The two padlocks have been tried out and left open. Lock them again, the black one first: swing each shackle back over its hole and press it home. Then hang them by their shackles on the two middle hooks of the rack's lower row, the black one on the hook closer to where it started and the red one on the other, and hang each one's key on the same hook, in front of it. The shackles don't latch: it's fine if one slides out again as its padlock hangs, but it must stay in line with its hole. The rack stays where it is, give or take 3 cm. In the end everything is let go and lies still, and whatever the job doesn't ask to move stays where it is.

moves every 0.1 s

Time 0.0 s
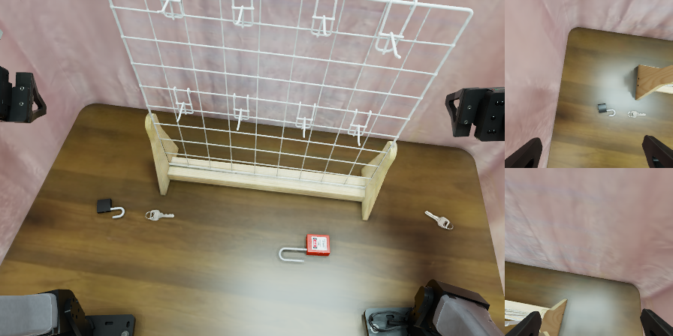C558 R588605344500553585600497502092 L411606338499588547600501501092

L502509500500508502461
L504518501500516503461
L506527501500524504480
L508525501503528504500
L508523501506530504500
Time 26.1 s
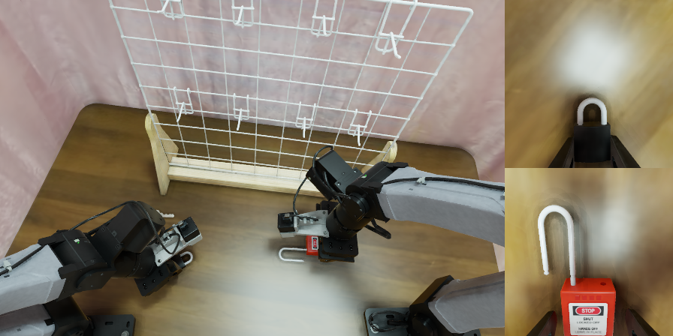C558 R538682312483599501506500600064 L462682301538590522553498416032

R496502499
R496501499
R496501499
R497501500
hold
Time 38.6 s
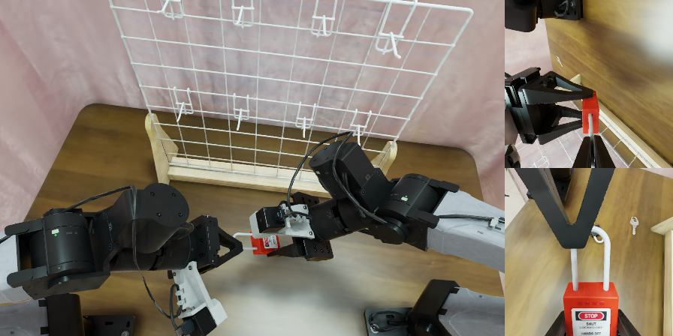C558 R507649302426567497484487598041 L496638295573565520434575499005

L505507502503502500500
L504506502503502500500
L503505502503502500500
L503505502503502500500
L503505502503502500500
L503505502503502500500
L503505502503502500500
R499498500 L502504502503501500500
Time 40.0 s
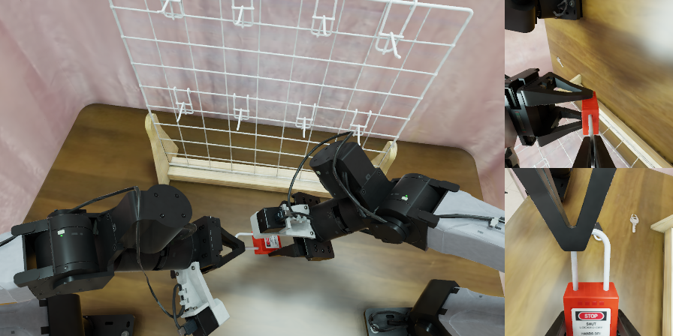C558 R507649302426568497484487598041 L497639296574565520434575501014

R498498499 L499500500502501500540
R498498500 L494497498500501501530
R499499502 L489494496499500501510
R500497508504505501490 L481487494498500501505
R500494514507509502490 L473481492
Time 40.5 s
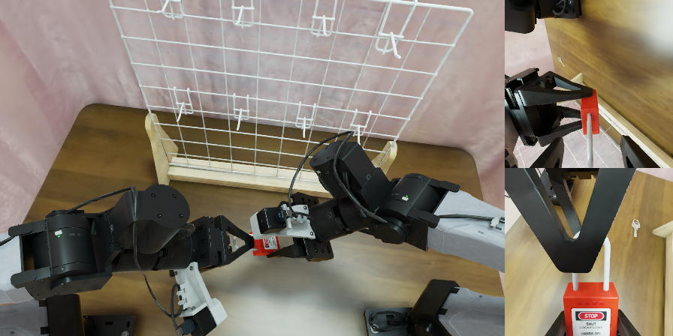C558 R506648301424565496483487598041 L496637296574564521434575504053

R500492520511515502490 L468483495493492501500
R500493525513519502490 L467488498487486500500
R500493529514522502490 L467499503483479501500
R501491533514525503490 L467506507480475501500
R501487534514526505490 L468511508479473501500
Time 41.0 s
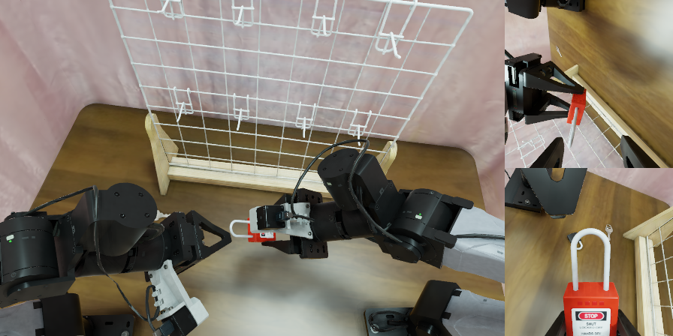C558 R505644306422560517499472596041 L488634295572564525437576488053

R502484534514526507490 L468514509478472501500
R503482534514527509490 L468518508477471501500
R504480534514527510490 L468523507477471502500
R505478533512527511490 L469525506477471502500
R505475533512527513490 L470524505477471501500
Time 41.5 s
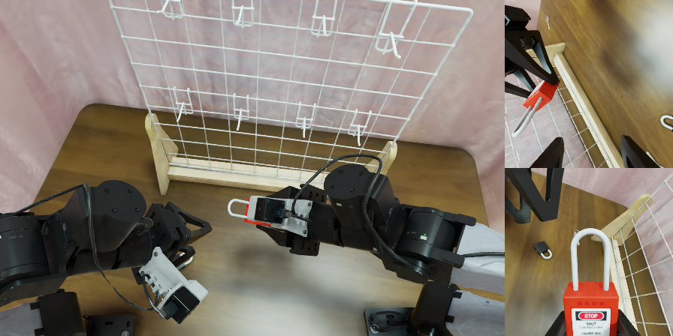C558 R504639312423549540521460589041 L480638299565569531446571455053

R507474532511528515490 L471524504478471501500
R508474531510528516490 L471524503478471501500
R510473530508528517490 L473524503478470501500
R511472530508528518490 L473525503478470501500
R512472528507528520490 L475525502478470501500
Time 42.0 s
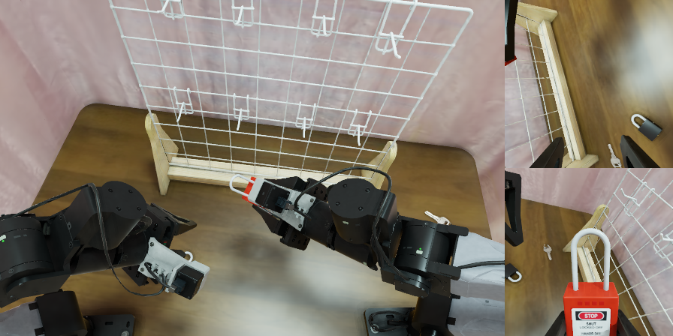C558 R504633318427533560545458578041 L474645301557575535465560428053

R513475526506528520490 L475527502478470501500
R515477524505528521490 L477526501479470501500
R516479523504528522490 L478528501478469502500
R518482521502528523490 L480528500478469502500
R520483520501528524490 L480528500479469502500
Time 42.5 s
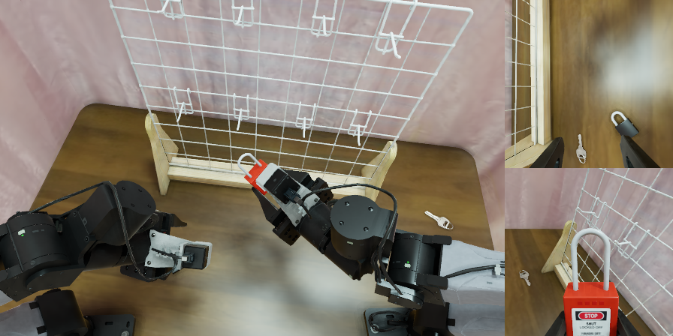C558 R505628322437517576569466564041 L470652303547581534490543410053

R522485517501528525490 L481528499479469501500
R525487515500528526490 L482527500480469501500
R527490512499528526490 L484527500480469501500
R530491510499528527490 L487526499481469500500
R531495508498528527490 L489525499482469499500
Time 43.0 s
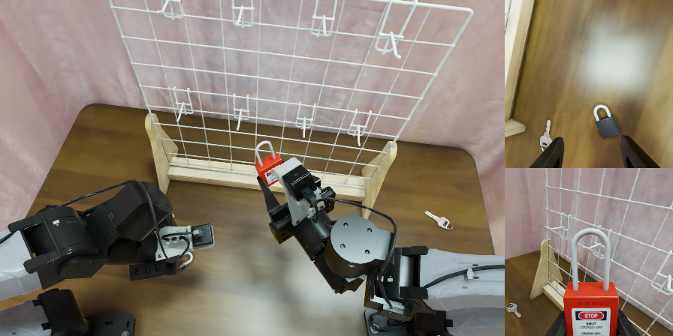C558 R509625324452503588587486548041 L467662303534589528518524404053

R533499507498528525490 L490523499482469499500
R529499507498523520490 L491515499487475499500
R528500509498521517490 L492514498487477499500
R527502510498520514490 L492514496488479499500
R524507509498518511490 L492515496487479500500
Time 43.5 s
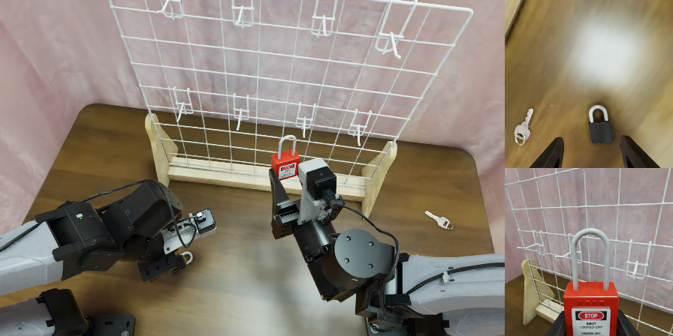C558 R514624325469496595595505531041 L466668304528593525541512409053

R521509507497515508490 L492512495489483500500
R519509507498514505490 L492510494490487501500
R517509509498513502490 L493510494491491501500
R515512510498512499490 L492511493491493503500
R515512512498512498490 L492512492491494504500
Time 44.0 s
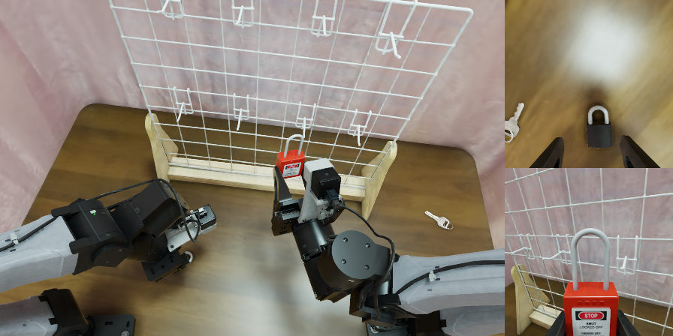C558 R516625326475495597596509525041 L466672304524595522548508412053

R515509510498511499490 L492509492492494503500
R514508509498510499490 L493505492493494501500
R513506507498509500490 L494502493494494500500
R513506507498509500490 L494502493494495500500
R513506506498509499490 L494502493494495500500
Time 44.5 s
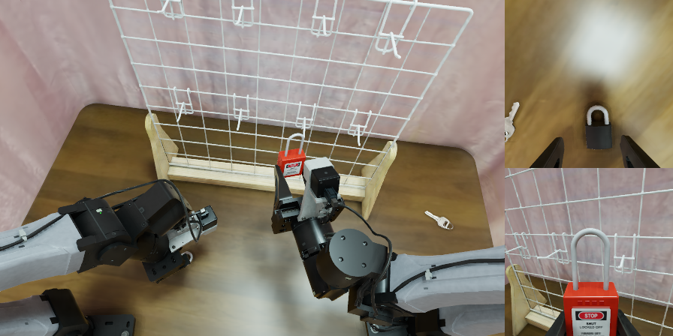C558 R516626327477496597597509523041 L465673304523595521548508413053

R513506506498509499490 L494502493494495500500
R511506505498508499490 L493502493494496501500
R507505504499505499490 L493502493495497501500
R504504502499503498490 L494501494497498502500
R501503501 L496501496
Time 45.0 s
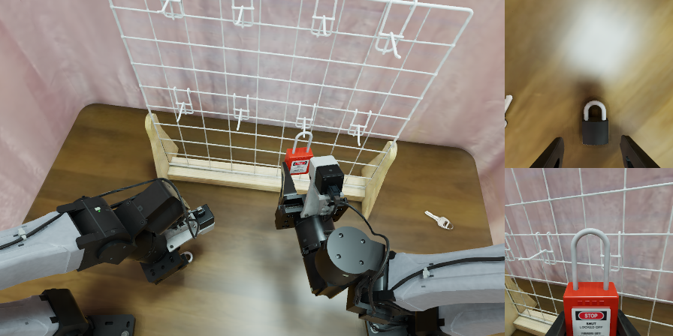C558 R519627329484497599598509516041 L464673303522596517552503415053

L498500498
hold
hold
hold
hold
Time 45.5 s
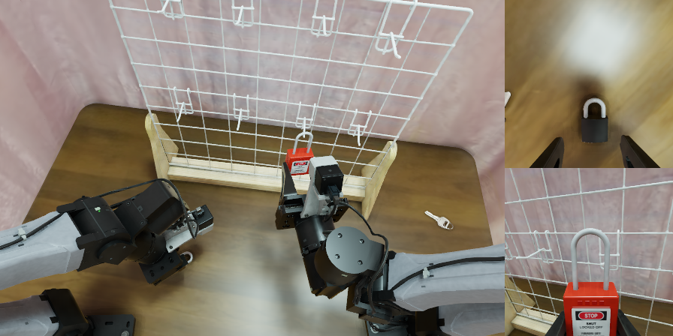C558 R520627329485497599598509515041 L464673303521596517553503415053

hold
hold
R502503504500501499490 L499505500498500503500
R505506507499503497490 L498512498495500506500
R505508510499505497490 L497518497493500509500
R504507511499505497490 L497520498492500510500
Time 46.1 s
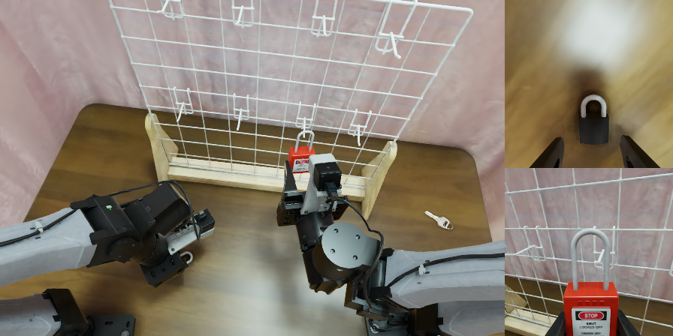C558 R521630331488499599599505512041 L462678301514598511553502415053

R502505510499504498490 L500516500493500508500
R501500509500503500490 L503512502495500506500
R499498508500503500490 L505506504497501503500
R499499507 L506502504
R500500509500503500490 L507499505
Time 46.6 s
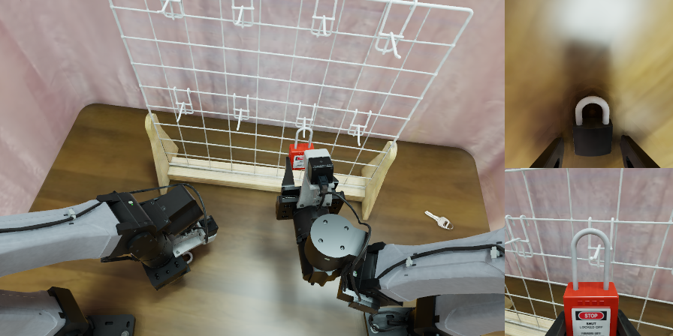C558 R522632335493501600600501507041 L461682300507600505553500415053

R501501510500504499490 L507498505
R500502511500504499490 L506499504
R500501511500504499490 L506499504
R501501511500504499490 L505500503
R502500510500504500490 L504500502
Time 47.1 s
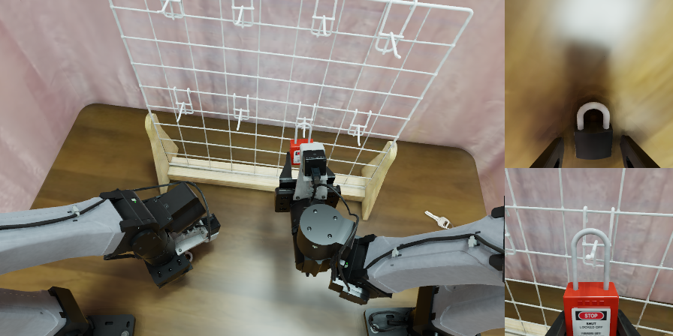C558 R523635339499502600600497501041 L462682301507600505553500415053

R501500508500503500490 L503500501
R501501506500502499490 L502500500
R501502505
R502504505500502498490
R501503505
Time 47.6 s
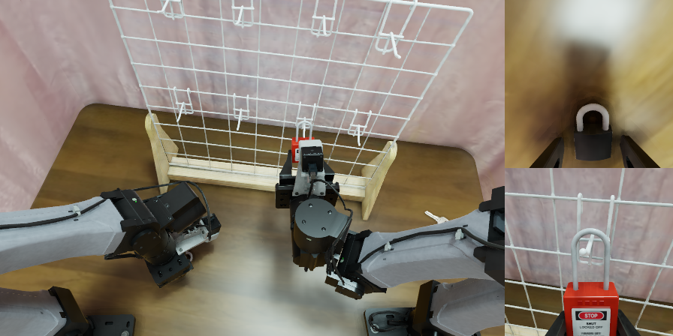C558 R524637341502504600600494498041 L462682301507600505552500415053

R500500503
R499496502
R499495501
R499495501
R499495501
R498495501
R498496501
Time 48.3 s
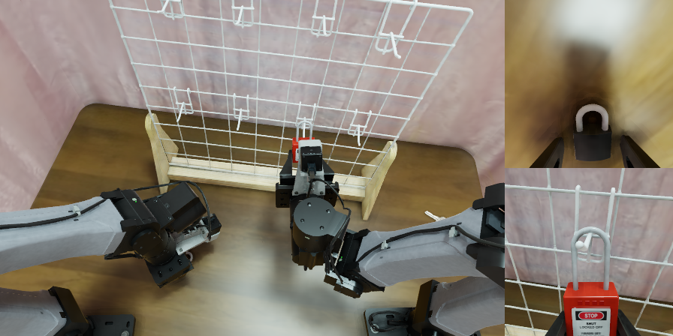C558 R525638342504504600600493497041 L462682301507600504552500415053

R499496500
R499496500
R500497500
hold
hold
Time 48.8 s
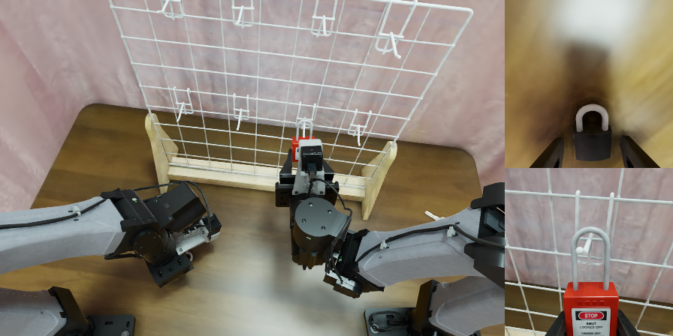C558 R524637342504503600600494497041 L462682301507600504552500415053

hold
R500499500500500500518 L500500500500500500468
R500499500500500500518 L500500500500500500468
R500499500500500500513 L500500500500500500483
L500500500500499500490
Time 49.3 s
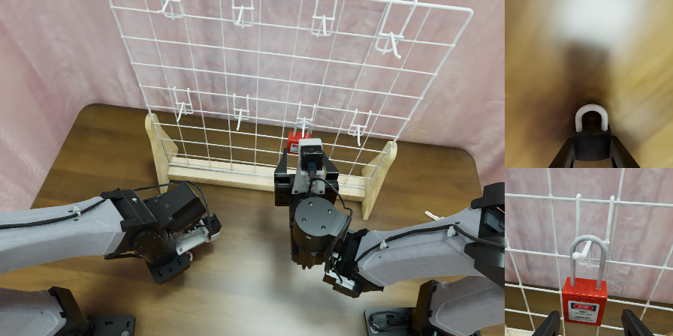C558 R524637342504503600600495497058 L462682301507600504552500415031

L500500500500500500490
L500500500500500500490
R500501499
R500501498
R500501491500497500500 L500496500
R499501485500495500500 L500492500
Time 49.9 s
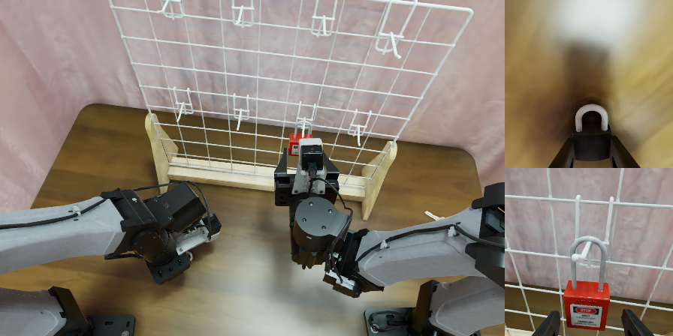C558 R524636342503502600600495497058 L462682301507600505552500415031

R499502473500490500500 L500483501
R498505462500486500500 L500475500
R504507465499490504500 L500471501502499499490
R510508474498495508500 L500471501504498498490
R520510486497504513500 L501474502506497497490
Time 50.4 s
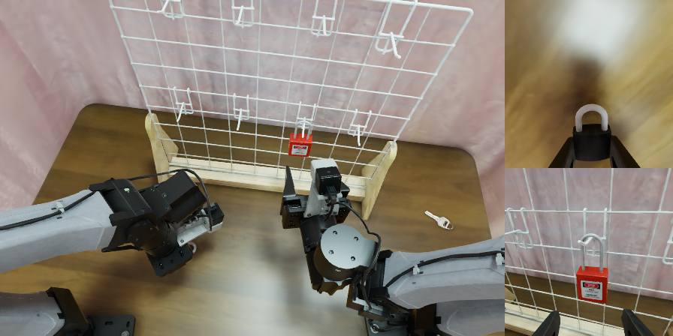C558 R524634332490500600600502510058 L465674303511599507552501415031

R527514491496509516500 L502476504508495496490
R533516496496513518500 L506477507511494495490
R537517498496515519500 L508477511513493493490
R541516501496517520500 L510476515515492492490
R544516503496518519500 L512475518517491491490
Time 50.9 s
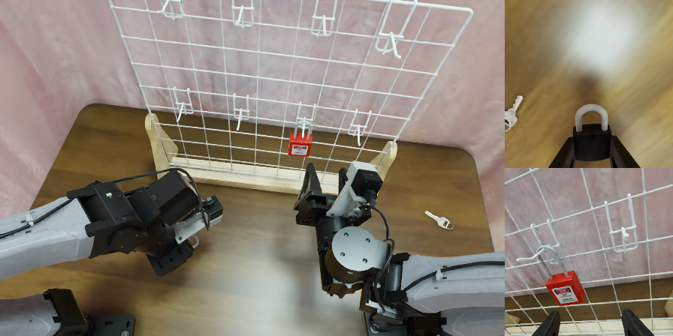C558 R535634331504502600595532495058 L468667304518597518555505417031

R548516504496519518500 L515474520518491489490
R549517504496519517500 L517473522519490488490
R549515502496518517500 L517473523520489486490
R549512501496518517500 L518473524520489486490
R549507498494517517500 L517473524520489485490
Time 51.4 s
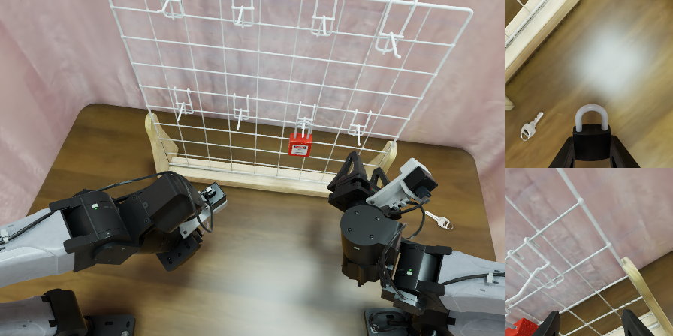C558 R551634334523508597580556476058 L473660308527590534561511421031

R549506496493516517500 L515474523520489485490
R548510492489515516500 L514474522520488485490
R546517489486514515500 L514473521520488485490
R543523486483514513500 L515471522520488484490
R542527482481514513500 L514470522520487483490
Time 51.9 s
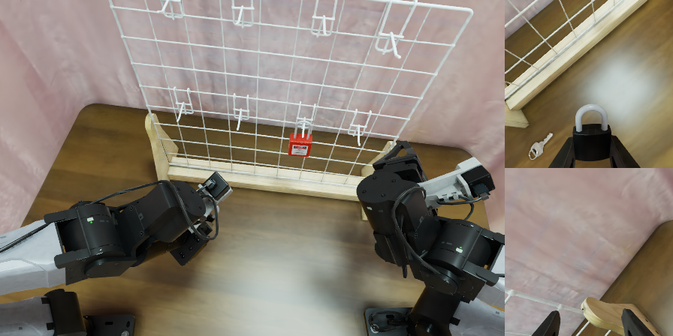C558 R571631333542524588551573455058 L480653314536577553568517429031

R540529480481514514500 L513468522520487482490
R538529479481515515500 L513466521520487482490
R534531480481515515500 L513465521520487481490
R530531481480515515500 L512463520520487480490
R527533484480514516500 L511463519520486480490
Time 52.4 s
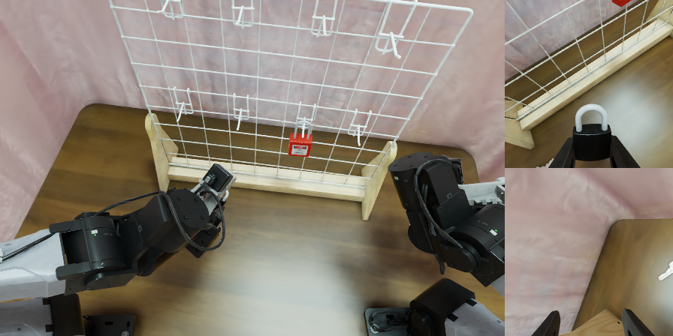C558 R586637329552548571523572434058 L486646318541560569576519438031

R524534487481514516500 L510462518519486480490
R521536490481513517500 L510462517519486480490
R518537493481512517500 L509464517518486480490
R516537496482513518500 L507466515517486481490
R513536498483512518500 L506465514516486481490
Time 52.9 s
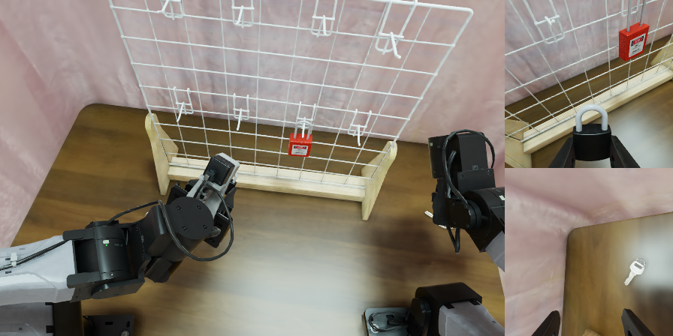C558 R598649326553571545491558419058 L491637322542539582584517449031

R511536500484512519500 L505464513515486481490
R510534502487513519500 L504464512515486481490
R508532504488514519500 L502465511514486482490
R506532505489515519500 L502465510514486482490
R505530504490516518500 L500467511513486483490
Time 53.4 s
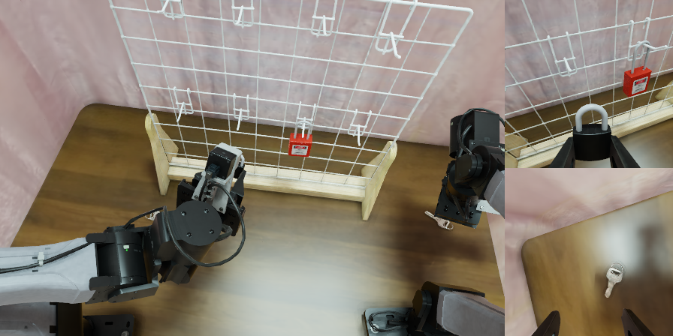C558 R604663327542589519464536414058 L495630326537522590591510460031

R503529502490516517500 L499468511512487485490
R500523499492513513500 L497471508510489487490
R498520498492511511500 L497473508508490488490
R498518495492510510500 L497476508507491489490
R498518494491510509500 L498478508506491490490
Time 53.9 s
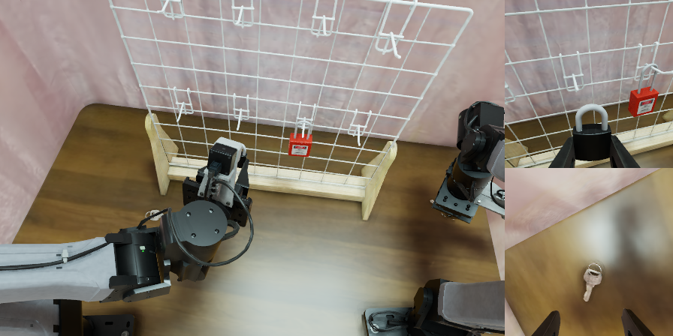C558 R606670329531595507448523418058 L496627328531513594594507467031

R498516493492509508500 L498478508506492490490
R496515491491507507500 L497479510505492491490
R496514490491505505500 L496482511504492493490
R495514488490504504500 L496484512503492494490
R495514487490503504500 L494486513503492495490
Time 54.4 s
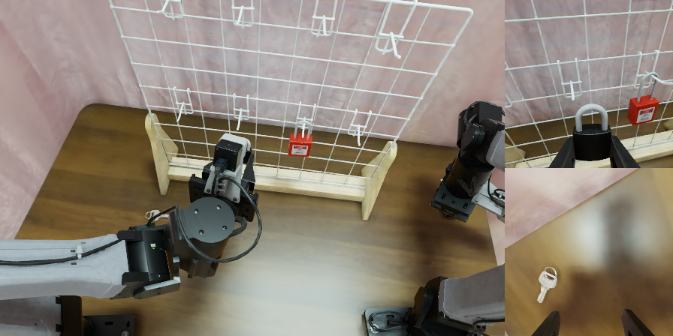C558 R606674330527596502444517419058 L498625330529511595595506470031

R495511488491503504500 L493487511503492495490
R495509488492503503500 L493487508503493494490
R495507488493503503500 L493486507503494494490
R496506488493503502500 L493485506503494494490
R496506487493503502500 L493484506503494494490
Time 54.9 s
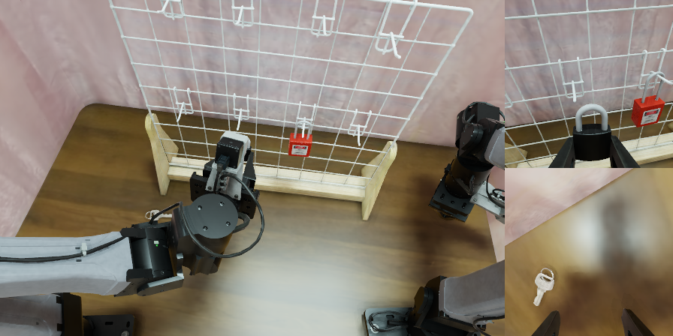C558 R606675330526597500443515419058 L498626331527511595596507472031

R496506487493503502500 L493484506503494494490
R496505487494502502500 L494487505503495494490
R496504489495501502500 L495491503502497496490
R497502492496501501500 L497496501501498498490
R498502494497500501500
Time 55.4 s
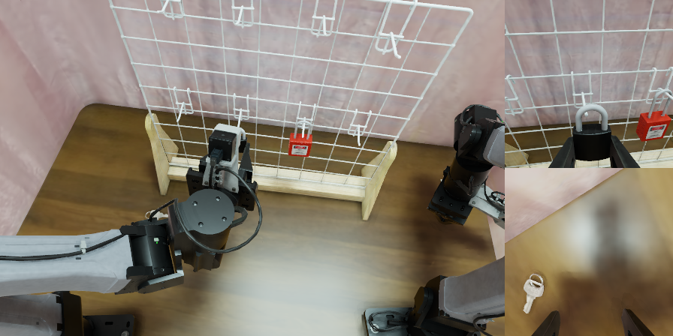C558 R605676328524597496441511420058 L496622333523508597597502476031

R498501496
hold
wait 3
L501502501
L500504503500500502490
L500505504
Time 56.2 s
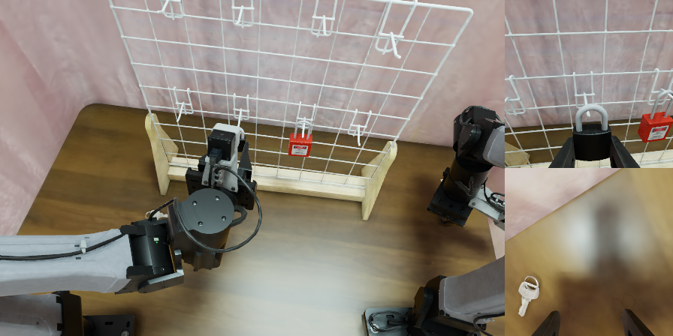C558 R605676327524597494441509420058 L496622333522507597597502477031

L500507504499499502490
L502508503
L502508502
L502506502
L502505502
